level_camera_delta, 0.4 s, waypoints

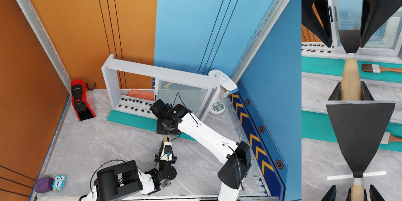R 97 723 381, -1 96 29, 100 3 -9, 47. L 101 778 333, 9 5 99, 100 2 -9, 27. Camera 901, 3 78 62, 100 -3 0

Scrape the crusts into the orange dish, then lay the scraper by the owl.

R513483526528495502501 L500500500500500500473
